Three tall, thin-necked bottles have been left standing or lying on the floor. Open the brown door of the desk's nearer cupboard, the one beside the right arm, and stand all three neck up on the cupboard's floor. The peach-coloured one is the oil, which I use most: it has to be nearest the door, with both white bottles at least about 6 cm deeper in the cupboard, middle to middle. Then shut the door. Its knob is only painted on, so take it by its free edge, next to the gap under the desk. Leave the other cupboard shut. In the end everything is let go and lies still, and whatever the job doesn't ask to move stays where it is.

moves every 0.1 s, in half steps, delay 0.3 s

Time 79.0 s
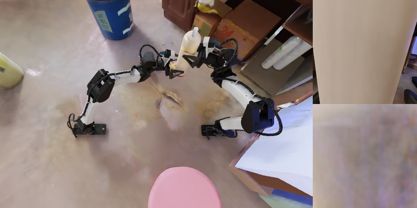C570 R535646371407483531533496594073 L535678371600492500500496400093

R664538512507588513490 L410442504511490489500
R668534524510598515490 L432452505507490491500
R673530534512606517490 L459454509505490491500
R679532539512610517490 L471452511505490493500
R687534538510614519490 L477450515505488493500
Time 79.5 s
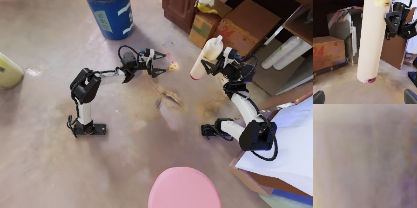C570 R560649366420479556559493581073 L512674372599487501501500400093

R691534534508616519490 L480452518504486496500
R696534523508616519490 L480454520504484496500
R699534513506618519490 L480454520504484496500
R703540502504618520490 L482460520502486496500
R706546492502618520490 L490478519500488498500
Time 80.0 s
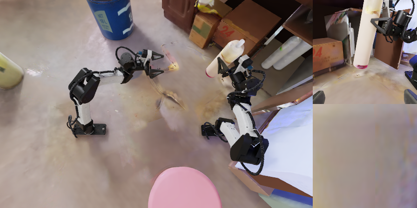C570 R582650368453469583588491547073 L511674370599486499499501400093

R707552482498618520490 L498502516496490502500
R706554472496618521490 L504516514494494505500
R697560464492616519490 L503514508496496504500
R689564457490612519490 L502510504
R664556452492600515490 L502506500
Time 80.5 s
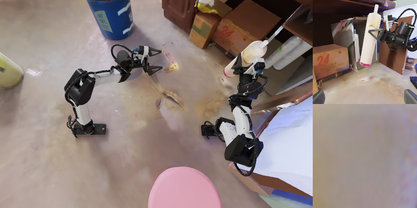C570 R614651370513465593599499485073 L508666372598483503504503400093

R641542446495588511490
R605518446500570504490
R579498449506556499490
R550480458512538497490
R535472468515528494490
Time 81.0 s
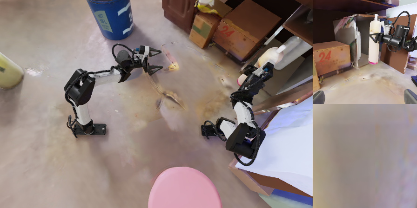C570 R641664367563481576577502436074 L508668373599484505506502400093

R525472475515520494490
R522474478515518492490
R520474478513516493490
R520474480513514493490
R516472480515512492490
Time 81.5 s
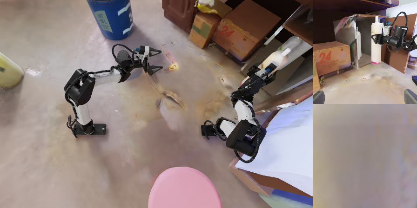C570 R647666364573484567568501426074 L508668373599484505506502400093

R512466481517510492490
R502460484519506492490
R497454488521502490490
R493454491521498490490
R493454491521498490490
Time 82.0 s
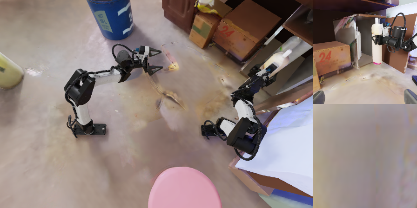C570 R650668363577486562563499422074 L508668373599484505506502400093

R493454491523498489490
R503438506527494487490
R510422521532492482490
R531422541534490482490
R538420552536488482490
R544420558536488482490
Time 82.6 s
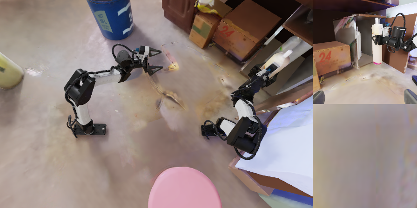C570 R651669363578487561562498421074 L508668373599484505506502400093

R546422557536488482490
R554422554534492482490
R562422550534494480490
R569422547532496480490
R573424544530496483490
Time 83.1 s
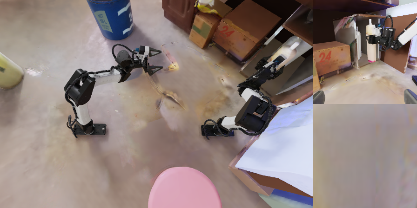C570 R664669376578486561562498421074 L508668373599484505506502400093

R565432541527496485490
R556440538523496487490
R535442528521496488490
R520444520519494488490
R500454502519496488490
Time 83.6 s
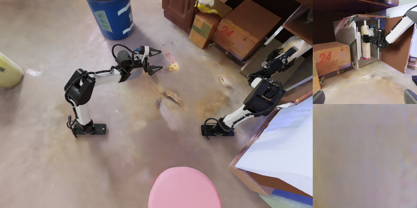C570 R682669387580484558559499419074 L508667373599484505506503400093

R487462489521498486490
R485476488521500486490
R485486488521498486490
R482490486521498486490
R480492482521498486490
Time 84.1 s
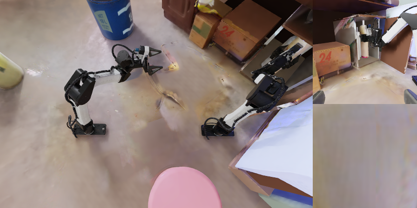C570 R688668391580483557558499419074 L508667373599484505506503400093

R480494484519498488490
R483498490517498488490
R483486488517498488490
R480476486519498488490
R478464482519498488490
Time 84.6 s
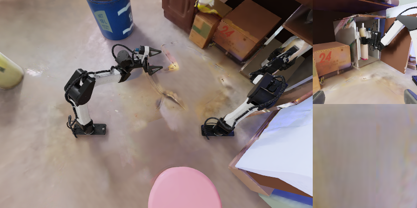C570 R689675392580484558558499419074 L508667373599484505506503400093

R478458482521498486490
R478458480521498486490
R478458480521498486490
R480456482521498486490
R482448484521498486490
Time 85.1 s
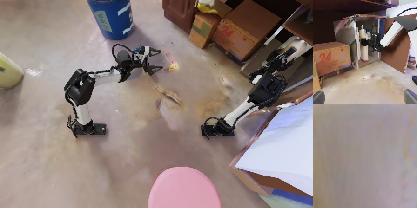C570 R689678393580485558558498419074 L508667373599484505506503400093

R486442485523498485490
R486444485521498486490
R489444487521498486490
R489444489521498486490
R489444489519498486490
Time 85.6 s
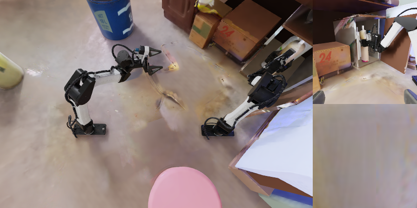C570 R688679391580485558558498419074 L508667373599484505506503400093

R489444491519498486490
R496544496489500507490
R502644502461502528490
R504642502461502528490
R504638504463502528490
R504638504463502528490
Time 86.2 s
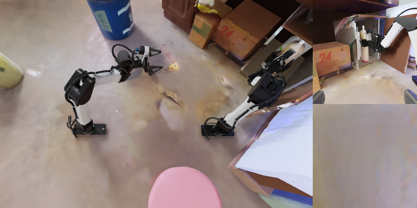C570 R688679391580485558558499419074 L508667373599484505506503400093

R506638503463502528490
R504638504463502528490
R506638503463502528490
R504636504463502526490
R504634504463502526490
R504632504463502526490
R507632505463500526490
R505564506479500514521
R505494508498500500521
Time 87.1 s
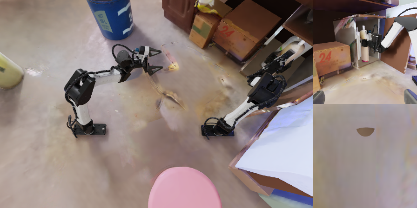C570 R688679390580484558558499419073 L508668373599484505506503400093

R505496506496500502519
R507492507
R492494497
R476494486495500507500
R444492464491498511500
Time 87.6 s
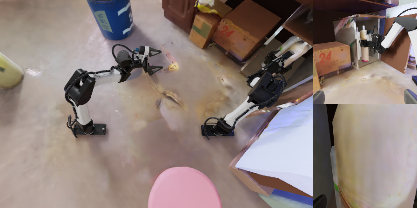C570 R687680390580484558558499419093 L508668373599484505506503400093

R416478447491498513500
R390458433491494513500
R381458426488494515500
R389472426484494520500
R400486430478494522500
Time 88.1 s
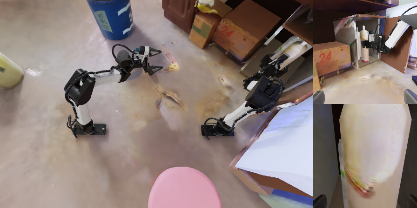C570 R677680384579488560561498420093 L508668373599484505506503400093

R427490440473498525500
R446492446467500526500
R466478443463504526495
R474454443460506524495
R477426436462506522495
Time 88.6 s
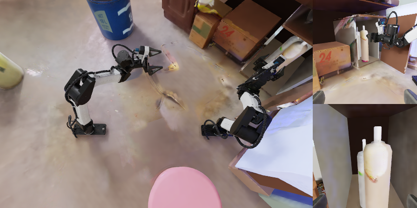C570 R655664370574489566566502425093 L508668373599484505506503400093

R476420428462504522500
R477428418458504525495
R476434410457506527500
R476436394457506529495
R474440386459506531500
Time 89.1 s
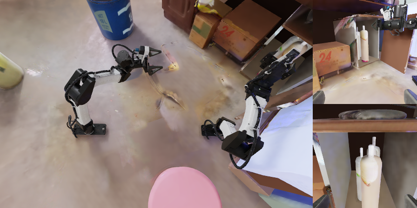C570 R650644361575500566566499425086 L508668373599484505506503400093

R474458372461510534495
R469474365464512538500
R464500357470518541494
R460518353474524543500
R456546374480524542495
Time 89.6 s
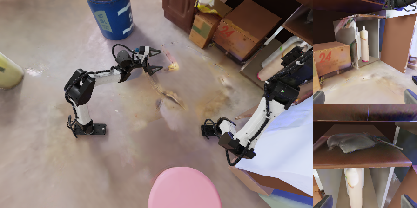C570 R649617341580510559559496420078 L508668373599484505506503400093

R455558396484522540500
R455564435488512536500
R457558456491506529500
R457542478494498521500
R460530486496496515500
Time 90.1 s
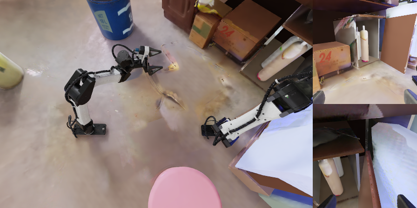C570 R649612315589525538540498408071 L508668373599484505506503400093

R461522492495496511500
R461520490495496509500
R462518488495498509500
R464518486495498509500
R469518489495498509500
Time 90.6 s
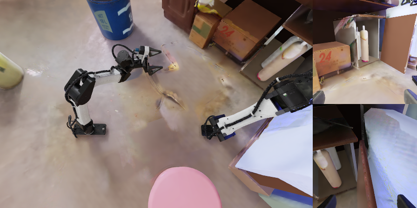C570 R648616312588531536538500407071 L508668373599484505506503400093

R475514491495498507500
R483512494496500504500
R494510499
R500508500
R502504500
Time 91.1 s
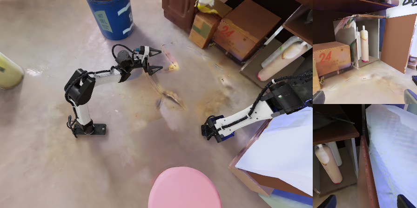C570 R644617311587533536539499408071 L508668373599484505506503400093

R504500498
R504500498
R504500498
R504500498
R504500498
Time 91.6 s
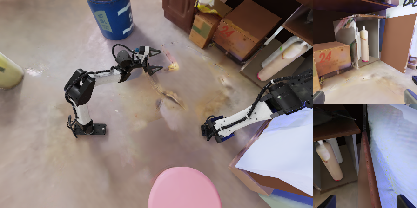C570 R643618311586535537539499408071 L508668373599484505506503400093

hold
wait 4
R498518496498502504500
R493534491497504508500
R488562483494506515500
R483582478494508521500
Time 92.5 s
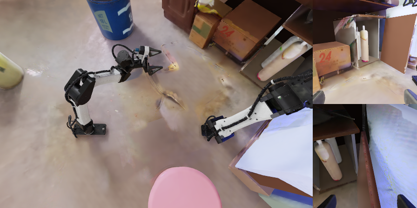C570 R643619311586536536539499408071 L508668373599484505506503400093

R486596481493506527500
R487600491491502529500
R483580512493490525500
R476560523494482519500
R458532543497466510500
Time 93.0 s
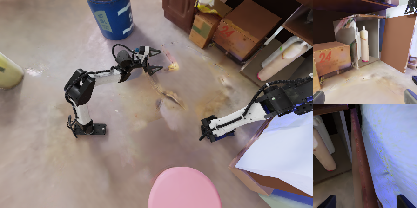C570 R642632307584546528532498405071 L508668373599484505506503400093

R444518558499454506500
R434512576500444504500
R432512582500440502500
R443514583506448495500
R457512581511460491500
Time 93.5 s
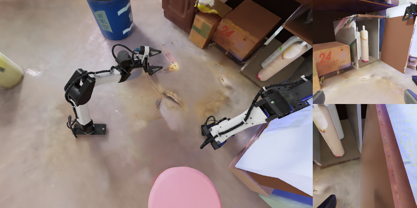C570 R637640314574553541549498413071 L508668373599484505506503400093

R476500593524478479500
R493486605539494472500
R511476616549514469500
R525466616557532468500
R537452615557544468500
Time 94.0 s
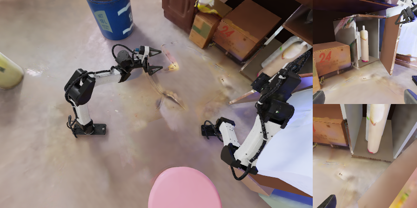C570 R623647333553551568581495441071 L508668373599484505506503400093

R539448616555550468500
R541450622547554471500
R543456620543556471500
R549454615538554476500
R554456609534552478500
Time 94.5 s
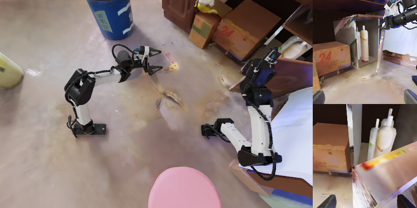C570 R625650356570525568571493430071 L508668373599484505506503400093

R558452586528544483500
R558442570527538487500
R556442554525532491500
R552448549519526494500
R551464545511524495500
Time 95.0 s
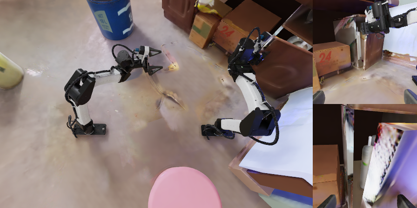C570 R634652382589507546546491412071 L508668373599484505506503400093

R551476545506520497500
R542482536504516498500
R533484527502512498500
R520488516502506498500
R513488511
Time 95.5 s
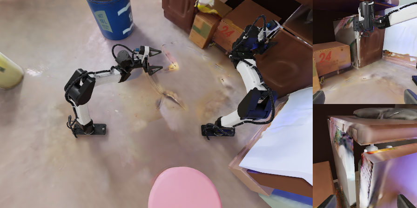C570 R643646392595501532532497405071 L508668373599484505506503400093

R495492494500496498500
R482492480500490498500
R452496447500476498500
R429492419500464500500
R412484415504456500500
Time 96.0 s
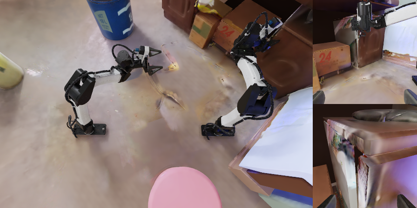C570 R646646393596500529529498404071 L508668373599484505506503400093

R416484427504456500500
R437504455496464498500
R452520481488470497500
R468524503484478498500
R477522513484484498500
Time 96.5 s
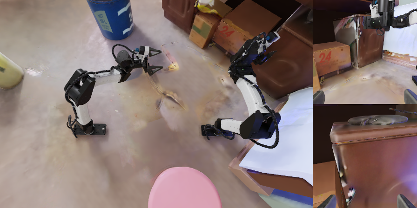C570 R634643375590498544545504411071 L508668373599484505506503400093

R485518514486488498500
R487516513488488497500
R487514513488490497500
R487512511488490497500
R489510509490492499500
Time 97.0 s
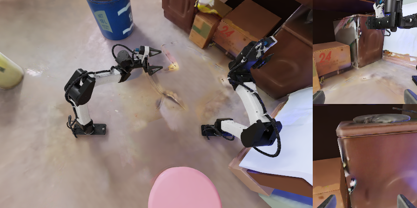C570 R630644372586498550550503414071 L508668373599484505506503400093

R493506507494494499500
R496502502
hold
R500496498
hold
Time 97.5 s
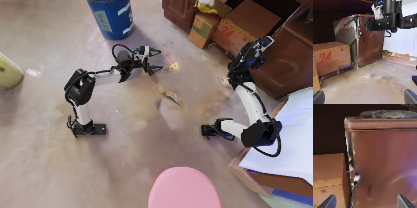C570 R629646374584500554554498416071 L508668373599484505506503400093

hold
hold
hold
hold
hold
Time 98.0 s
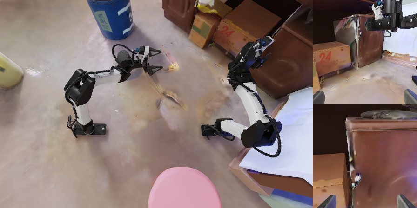C570 R628646374584500555555498416071 L508668373599484505506503400093

hold
hold
hold
hold
hold
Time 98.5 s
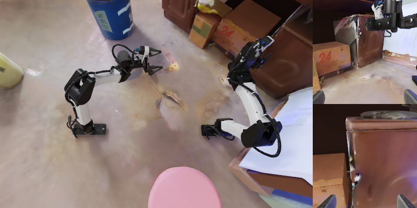C570 R628646374584500555555498416071 L508668373599484505506503400093

hold
hold
hold
hold
hold
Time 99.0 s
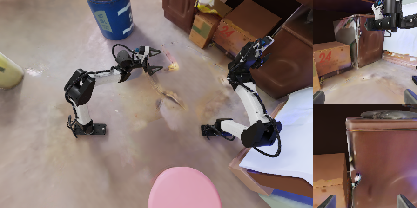C570 R628646374584500555555498416071 L508668373599484505506503400093

done
